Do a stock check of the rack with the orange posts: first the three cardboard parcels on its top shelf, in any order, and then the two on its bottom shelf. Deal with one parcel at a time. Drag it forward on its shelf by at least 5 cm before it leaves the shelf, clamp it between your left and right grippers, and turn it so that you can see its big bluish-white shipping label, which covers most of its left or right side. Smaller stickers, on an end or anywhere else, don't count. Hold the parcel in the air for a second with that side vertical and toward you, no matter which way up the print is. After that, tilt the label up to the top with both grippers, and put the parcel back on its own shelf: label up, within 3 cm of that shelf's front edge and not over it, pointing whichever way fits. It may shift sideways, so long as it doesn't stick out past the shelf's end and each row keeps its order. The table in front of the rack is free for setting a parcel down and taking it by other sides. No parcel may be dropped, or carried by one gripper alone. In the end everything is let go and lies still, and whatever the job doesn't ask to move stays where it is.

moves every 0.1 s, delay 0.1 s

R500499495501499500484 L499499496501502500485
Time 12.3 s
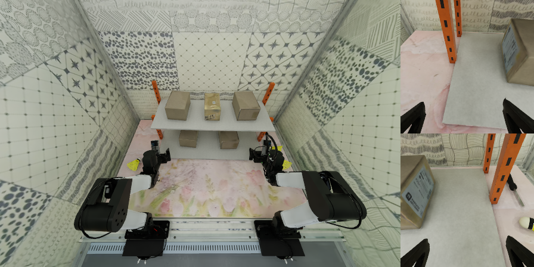C551 R589675358497540592600503502092 L438673358498540592600498503091

R500498491502497500484 L499498493502505500485
R494492481504494500460 L498492485504510500460
R488481476508490500464 L498481481508516501464
R476471479511489500460 L502470483511518501460
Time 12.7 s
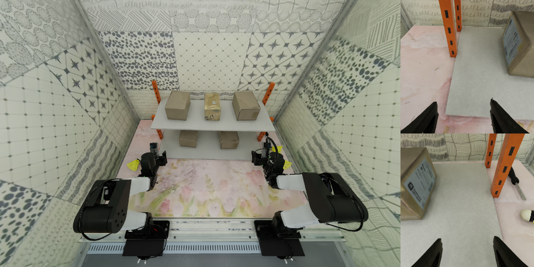C551 R588676354495541591600503504052 L436675354501542591600497500053

R467467485511490500475 L507468488511520501475
R465472490508491500487 L512472491508519501487
R462476493506493500489 L512478493505517500489
R466482494502497500491 L512481494503514500491
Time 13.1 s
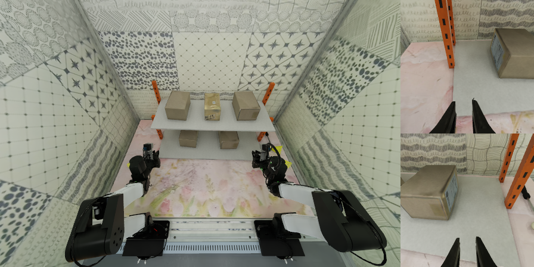C551 R578666349483530594598502517017 L435666351513532594599498487017

R465485495501499500495 L510480496503513500495
R480488498 L508483499503510500500
R481483503501503501500 L506479502503509501500
R478479506502503501500 L506476503504509501500
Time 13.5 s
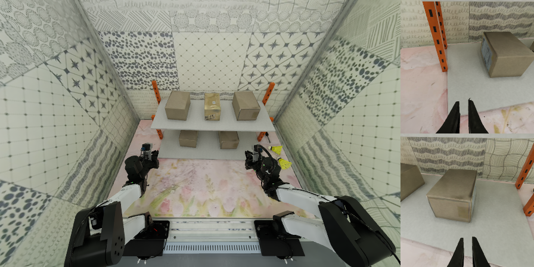C551 R566663346477529593597501524010 L437663349522530593597497478011

R467474506503501501500 L505472504504509501500
R477478505503502502500 L505476503504507500500
R479481505502503502500 L505477504504507500500
R477482505501503501500 L505478503503507500500
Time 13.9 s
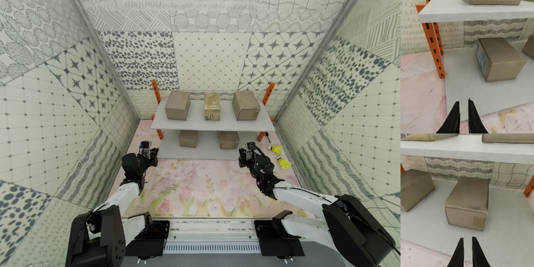C551 R556657347475527593596500526010 L438658350528528592596497471011

R466478506502502501500 L504473505504508500500
R476483506 L504475504504506501500
R478486507501503501500 L504476504504507501495
R476486508500503501500 L505476504504507501495
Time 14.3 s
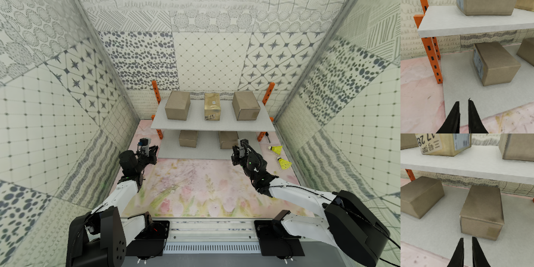C551 R545652347472524593596500529010 L438653351532527591595497468009

R466481509501501502500 L504473506504508500500
R474483507 L504476505504506500500
R477484507501502501495 L504478505504506500500
R474485508501502501495 L504479505503507500500
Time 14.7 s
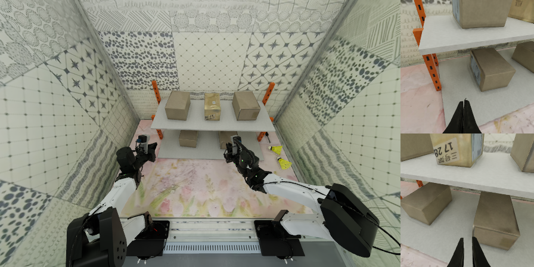C551 R536648349470523592595500531008 L439648352536524590593497463002

R464481509501501501500 L504476508503508500500
R474485507 L503479507503506500500
R476485508501501501500 L504481507503507500500
R474486509501501501500 L504482507502507500500
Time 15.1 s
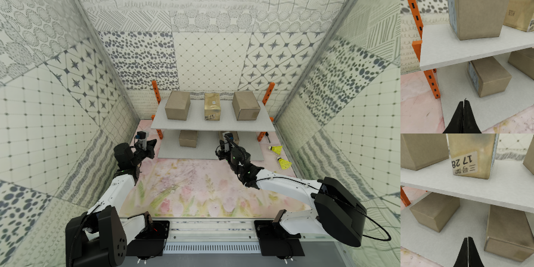C551 R525643351468521592594499533001 L440643354541522589591498458002

R464483511501500501500 L504478510503508500500
R472486507 L503480507503506500500
R473485508501500501496 L503481507503507500496
R472485510501500501500 L503482509502508500500
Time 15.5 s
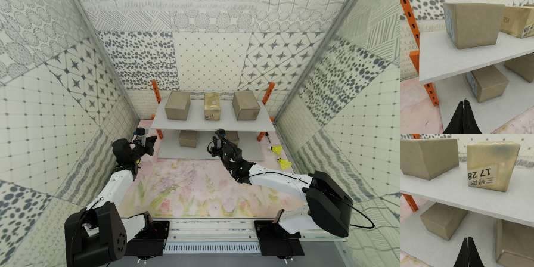C551 R516639353465519592593500536001 L440639357545520587589498454001

R464483513502499501500 L503478513503508500500
R473488509 L503481509503507500500
R473489510501500500500 L504482509503507500500
R471487513501499499500 L504482512503508499500
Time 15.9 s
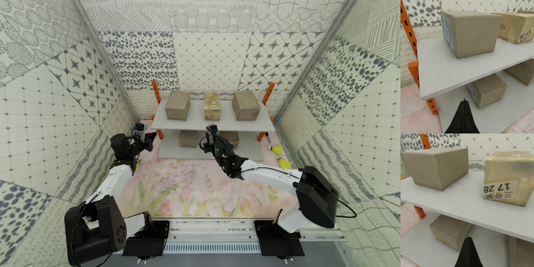C551 R505634357462517591592501538000 L441634360550518585586498449000

R463483517502498500500 L504479517503509499500
R473488511 L503482512503507499500
R473491513502498499500 L504482514503508499500
R470492516502497498500 L504482518503509499500
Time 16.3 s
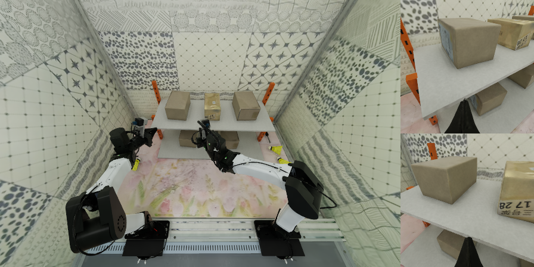C551 R497629361461514591592501539000 L441631365555516582583498445000

R464488521502496499500 L504480524504510498500
R472492514502496499500 L504484517503508499500
R478495514501495499500 L505486516503509498500
R481497516501495499500 L505486518504509498500
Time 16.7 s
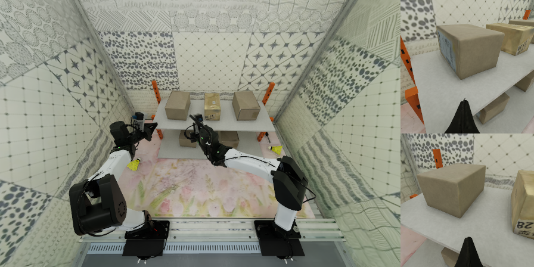C551 R489626367459511590591501541000 L441628372560514579580498440000

R481496519501495499500 L504486521504509498500
R483498517501495499500 L504488518503507498500
R488499516501497499500 L504487514503507499500
R491500513501497499500 L504486510504506499500
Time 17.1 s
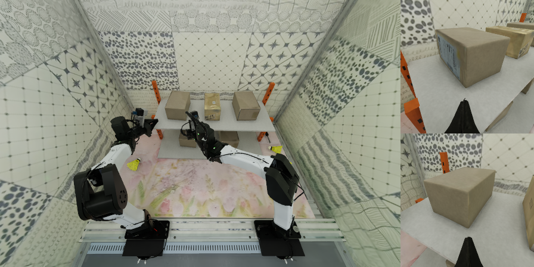C551 R483625372455510589589500546000 L441627379565512575576498435000

R492500511 L505487509503505499500
R494501510 L505491508502505499500
R495500511 L505491509502505499500
R495501511501498499500 L504492509502505499500
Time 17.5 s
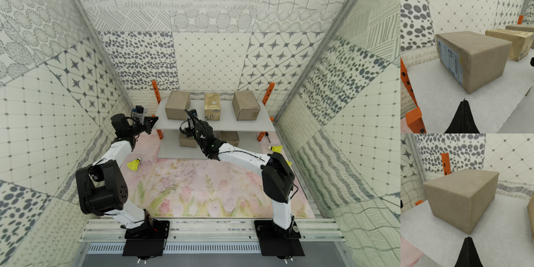C551 R481624374453509588588500547000 L441626381566510574575499433000

R495501512 L504492509502505499500
R496502509 L504492506502504499500
R496501506 L505492504502503499500
R497501504 L505492502502503499500
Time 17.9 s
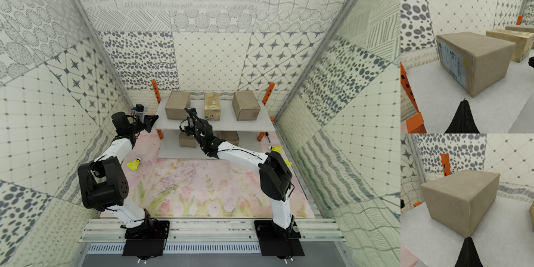C551 R481625376452509588588500548000 L441626383568510573573499432000

R497500503 L504492501502503499500
R498500504 L504493501502503499500
R498501503 L503493501
R499502502 L503494501
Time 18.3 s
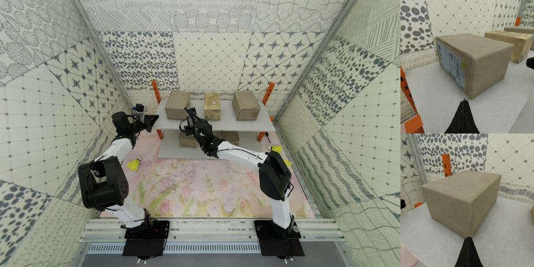C551 R480624377452508587588499548000 L442625383569509572573499431000

R500502501 L502495501
L502497500
hold
hold
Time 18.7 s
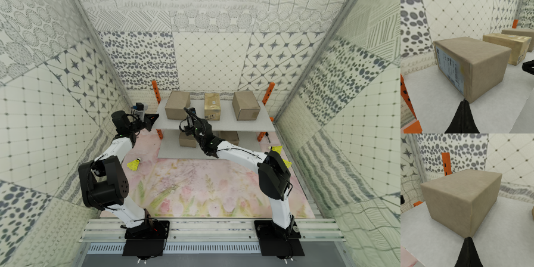C551 R480625377452509587587499549000 L442623384570507571571500430000

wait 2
R501499506 L500502507499499500500
R501499513 L500503514498498500500
R501501526500499500500 L503504527497498500500
R502504535 L504506537496496500500
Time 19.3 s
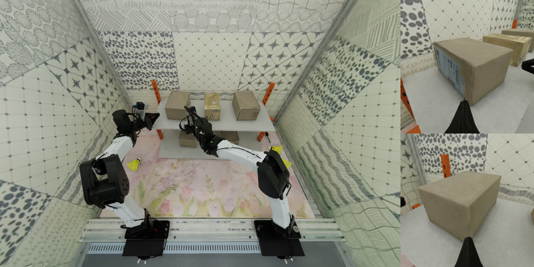C551 R480624380452508587588499548000 L443623386571507570571500429000

R501507526 L502507529496496500500
R500509522498497498500 L501509526496495499500
R497507519498496498500 L501508524496495499500
R490503514499497499500 L504504521497496500500
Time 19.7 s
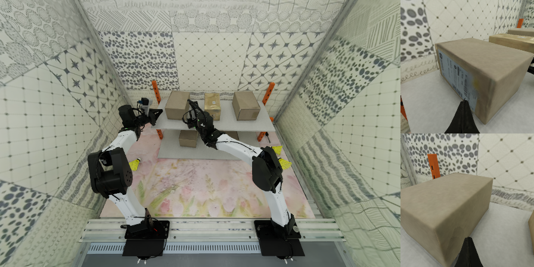C551 R482625391452508587588499548000 L445624396570508571571499430000

R486503507499499499500 L507504513498497500500
R482506501 L511502503
R480507500 L514500500499498500500
R477504490499497499500 L514500495500500500500
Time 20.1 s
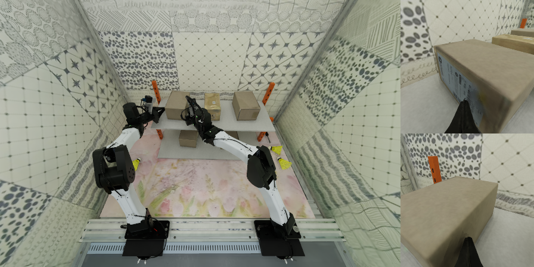C551 R479624395451507587587500549000 L449624399570508571571499430000

R475502481500494500500 L514499490500502500500
R473502467500487500500 L513499478500506500500
R470503455500482500500 L513499467500508500500
R476503446499477499500 L513499453499511500500
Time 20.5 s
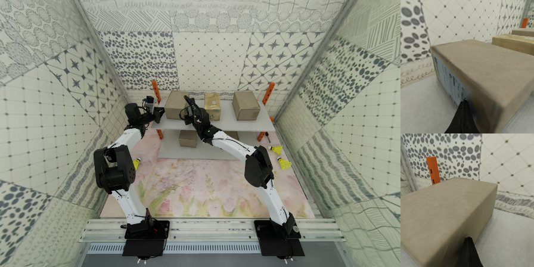C551 R479625395452507588588499548000 L450625399569508572572500430000

R482495441500473500500 L513497444500514500500
R483483450502476503500 L514493454501513500500
R484474448504474505500 L514493452501514500500
R486473445505473506500 L514495450501514500500
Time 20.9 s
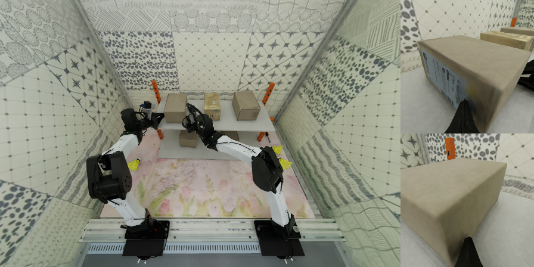C551 R478632385440515579580499560000 L450626388573509568569496427000

R487472449506475506500 L514496453501513500500
R485471447506476506500 L513493454502512500500
R483470446506477506500 L510494456502511501500
R492469457506483506500 L505494465502508501500
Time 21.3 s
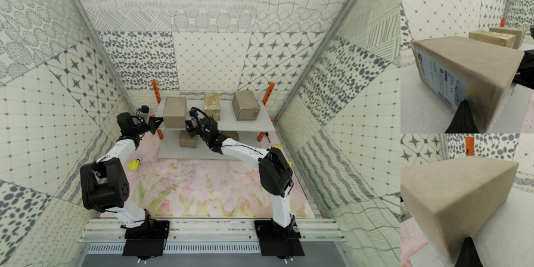C551 R479632375429515568569500572000 L450626378576509564564495424000

R501468471506490506500 L501491477503505502500
R507470484506494505500 L493493489503503502500
R514473494505497505500 L485496497502501501500
R515474506504497504500 L488494510
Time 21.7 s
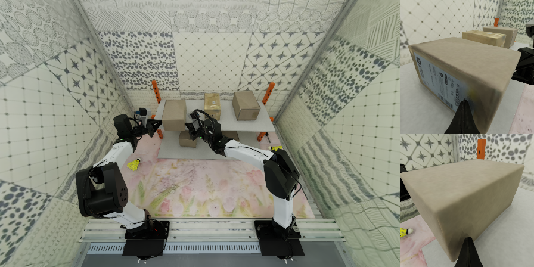C551 R479631370423514562563501577000 L449625373579509561562496421000

R515477513504498504500 L490494521501499501500
R512479513503499503500 L494499521
R505481514503499503500 L498502518
R499489512 L499502516
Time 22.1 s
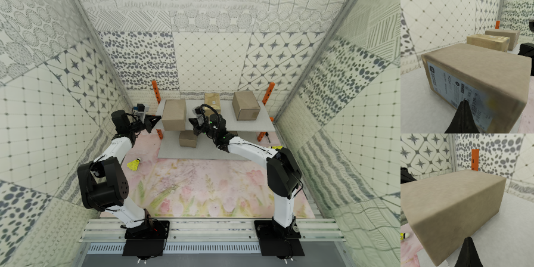C551 R484625375423510563563500577000 L447622379579507561561499421000

R496498512 L500500516
R496505510 L500501515499499500500
R498506509 L499502512
R500504508 L498503510
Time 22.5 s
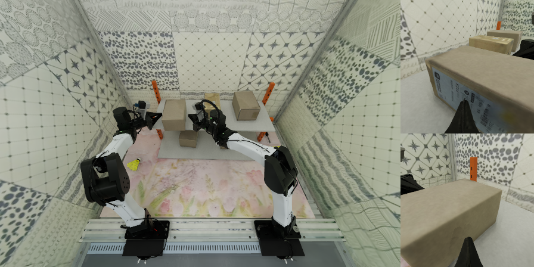C551 R483622379422508562562500578000 L447622383580507560560499420000

R500501507 L499501509
R499500507 L500500509
R499500507 L500500510
R499502506 L499502509498498500500
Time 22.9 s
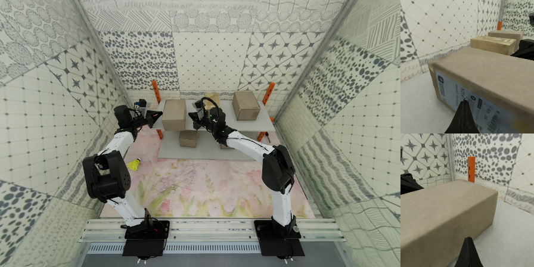C551 R483622382422508562562500578000 L448621386580506560560501420000

R499503503 L498504506498498500500
R499504500 L497505504497498500500
R499503499 L498505503497498500500
R499503499 L498504503497498500500
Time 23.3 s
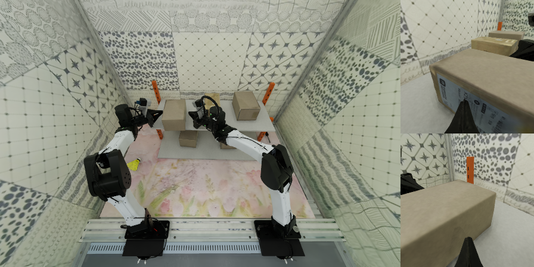C551 R483622383422508562562500578000 L448621387580507559560501420000

R499502499 L498504502498498500500
R499502499 L498504502
R499502499 L498503501
R499502500 L499503501
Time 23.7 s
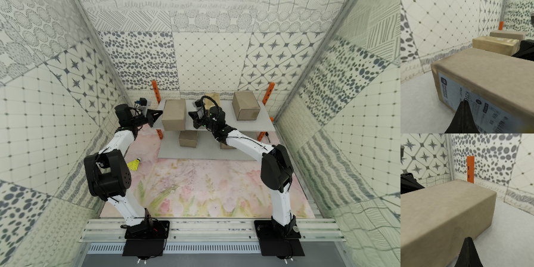C551 R483622383422509562562501579000 L448621388579507560560499420000

L499502500
hold
hold
hold
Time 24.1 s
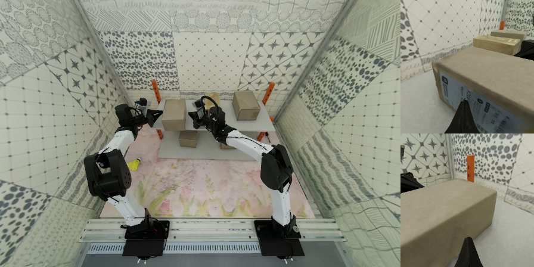C551 R483623383422509561562501579000 L447621388579508561561499421000

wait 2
R500499500500501500500 L497501499
R500499501 L493501499
R496500504500505500500 L491501498
R493500507499508501500 L490501498
R488500508499509501500 L497500497501501501500
R483502506499508500500 L506498497
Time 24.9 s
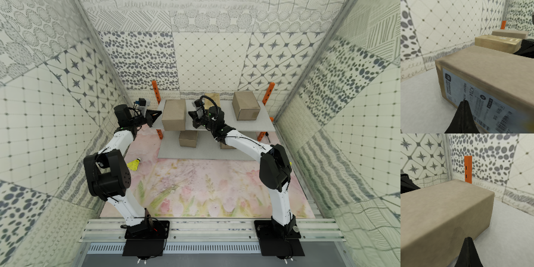C551 R482623385424509564564500577000 L446622388578508562562498421000

R480502502498506501500 L516496497
R479502500498504501500 L520496496
R479500488498498500500 L522495490501505500500
R476497476499492500500 L520494483501508500500
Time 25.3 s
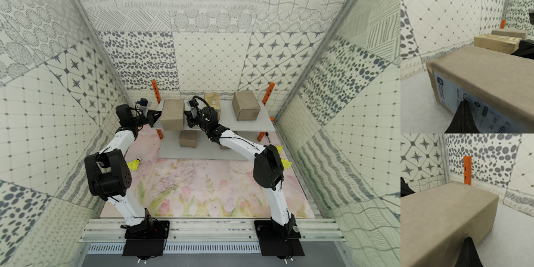C551 R477623387427509568568500573000 L448623388579508561562499421000

R476490463500486500500 L520485473502511500500
R475482454501483500500 L519477465503513500500
R478473443502480501500 L520472454503515501500
R482464434504477502500 L521467445505517501500
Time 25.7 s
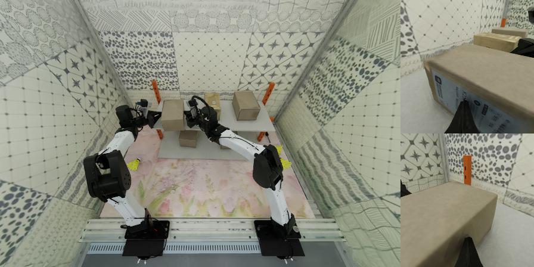C551 R476623386426510567567499574000 L447623386579510561562497421000

R482464440504479502500 L521468453506516501500
R483460446506481504500 L521471457506516500500
R487463443506481504500 L524477453505516500500
R492469434505480504500 L527481444504517499500
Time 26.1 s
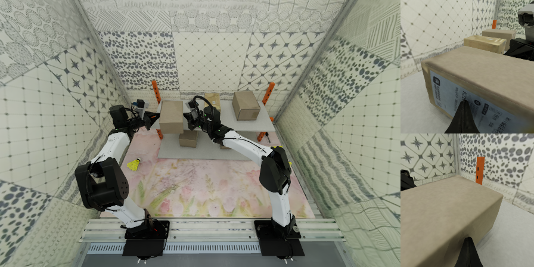C551 R476620377421512560560499580000 L448618378581511557558499418000

R494467429506479504500 L528480438504517499500
R499463431507479505500 L531478437506518500500
R503462436509480506500 L534480438506519500500
R507465439508481505500 L537486437504519499500
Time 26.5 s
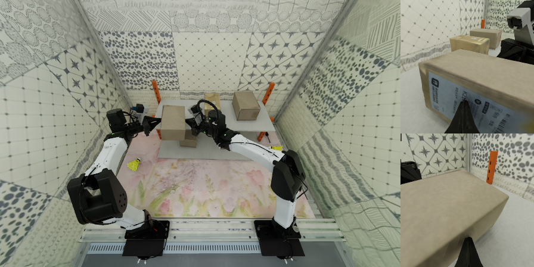C551 R480621365416516551552500585000 L452616365585512552552500415000

R503467450508484506500 L533490449503517498500
R505470450508483505500 L534495450502516499500
R508476447508482504500 L535498448502516499500
R510479443507481504500 L536500445501516499500
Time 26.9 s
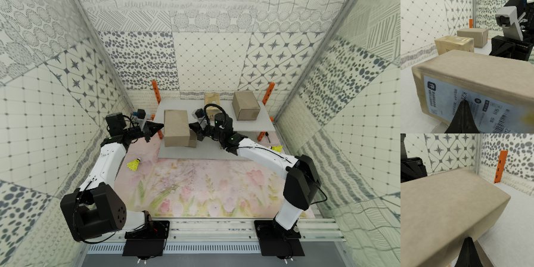C551 R485621357412517545545499589000 L457616354587513547547502412000

R512481441507480503500 L537502444502516500500
R514483442507479503500 L537503445503515501500
R513487444507479502500 L536507449502514501500
R514492445507479502500 L536511452502513502500
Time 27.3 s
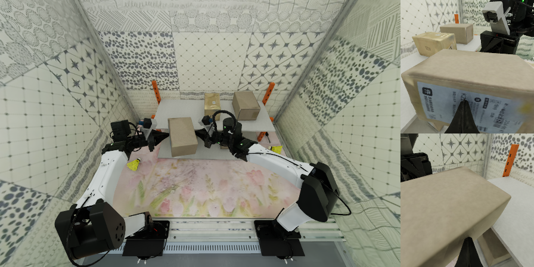C551 R493623347410521537538498593000 L465619342591517539539503408000

R514496446508478502500 L535514456502512502500
R512496448508478502500 L533514462502511502500
R511499450508478502500 L531517466502510503500
R511501452508477502500 L530519469503509503500
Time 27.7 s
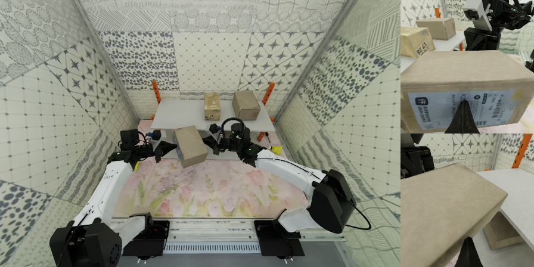C551 R501630340408525530530495595000 L475625330593520530530503405000

R511503452508477502500 L529521472504508503500
R509508455507477502500 L528523477504507503500
R508513457507477501500 L526522484505505503500
R507518459506476501500 L525523488505504503500
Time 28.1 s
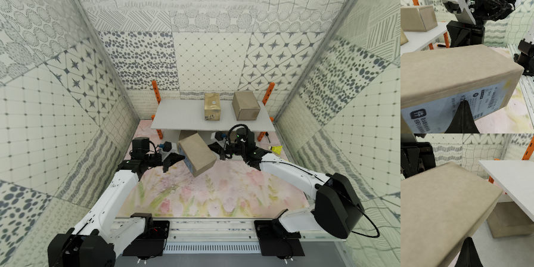C551 R508638335407529523522492597000 L484635320595525520521502402000

R502510461505478502500 L517513494506502502500
R501513462505478503500 L516513498506500501500
R502520464504478502500 L517516501507500501500
R504529463503477501500 L520524500506501502500
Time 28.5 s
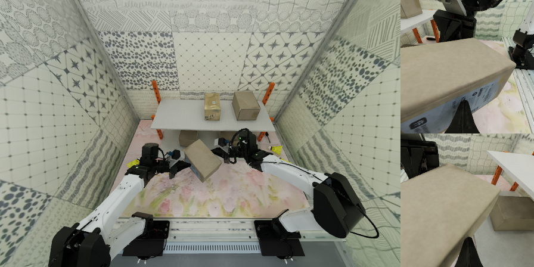C551 R513645333407532517514486598000 L490645316594529515516499401000

R502534466504477501500 L520527502507500501500
R501536468505478501500 L518527506508500501500
R500534469505478502500 L516522508510499499500
R499534471505479503500 L514519512511499498500
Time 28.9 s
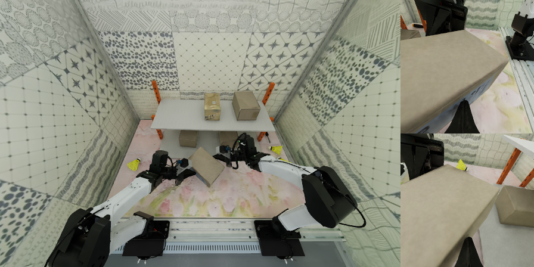C551 R517660331408538509502481598000 L496662311593536509512494401000

R497534472504480503500 L513518514512499497500
R496532472503482503500 L512515515512499497500
R496532471502483503500 L511512515513499496500
R496531471500484503500 L509509516514499496500
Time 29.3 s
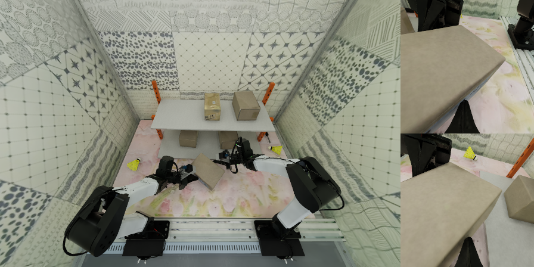C551 R518671331409541504494476597000 L498675310592539507512491401000

R497523476500488503500 L507503513513499495500
R498516480499492503500 L506498510511500495500
R502503488499495503500 L500491500508502494500
R506498495500497502500 L494491489503503494500
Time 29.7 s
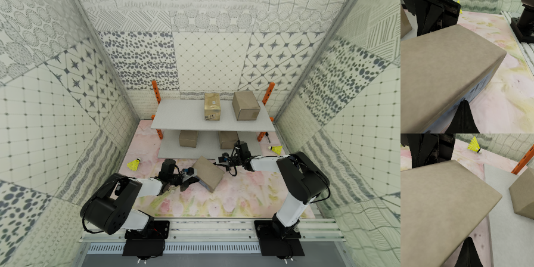C551 R519679332409542504490471595000 L499680311592538508511494401000

R518498492501496501500 L485487492506504495500
R529499489502496501500 L478482498512505495500
R538498482506496501500 L470484506518507496500
R540495471510494502500 L467490509520509498500
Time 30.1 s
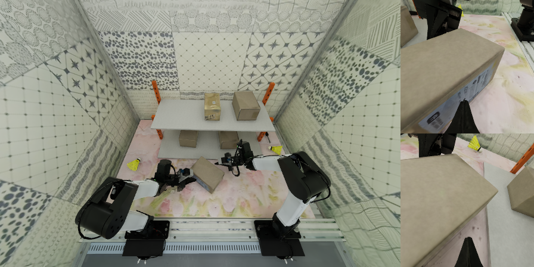C551 R524680333410542505489467594000 L493679311593536511512500401000

R527493469509493502500 L478493504516509498500
R522492468511492503500 L481494502517511498500
R522494467513492503500 L481495502519511498500
R523496463515492502500 L480494510524510499500
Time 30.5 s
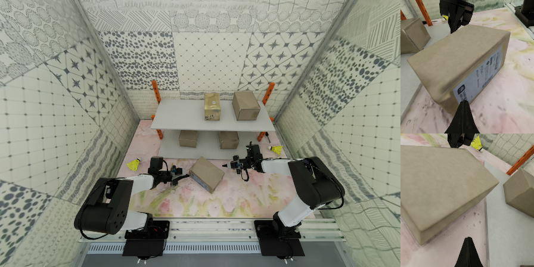C551 R534679328409542507487456589000 L484678317592536514508519402000

R522495465517492502500 L481493513526510499500
R514495467518491502500 L489494511527511500500
R509497468518491502500 L492495513528510501500
R503501467517491501500 L499498513528510502500
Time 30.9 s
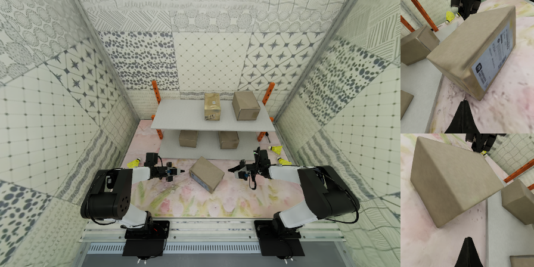C551 R541679321409541510482440578000 L477679324592535517500543410000

R500504468518492499500 L503500515528509503500
R495503470520492500500 L509502516527508503500
R491502472520492500500 L512502517527507503500
R485504474520491500500 L517501520527507503500
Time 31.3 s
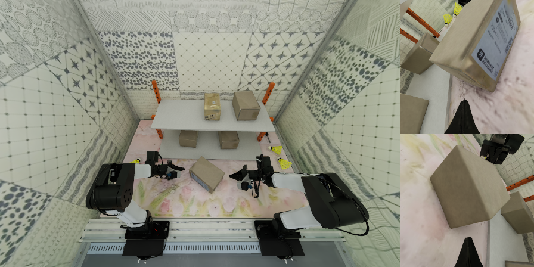C551 R541681313409540511476428565000 L478681328592535519491564424000

R484504479519492499500 L518501521526507503500
R488503486515495499500 L515499518521505503500
R490503490513496500500 L514497517519504502500
R491503491511496500500 L512496516516503502500
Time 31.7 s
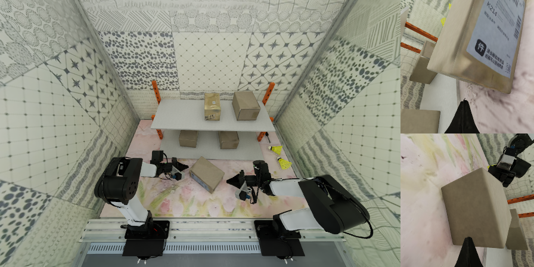C551 R537682308408538509471418549000 L483683333592534520484578440000

R491505488509496499500 L512498513514503502500
R492505488507496499500 L511498510511503501500
R494505489506497499500 L510498508509503501500
R496506491503498499500 L507498507507502500500
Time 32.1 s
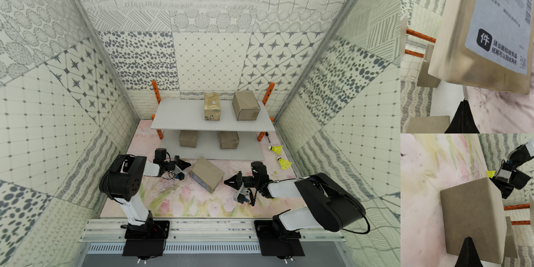C551 R533682307407537509469413538000 L486684336592534521480584450000

R497506490503498499500 L507498506507502500500
R496506489503498499500 L508499505506503501500
R496507488503498499500 L509499505506503501500
R498506489 L507498504505502500500
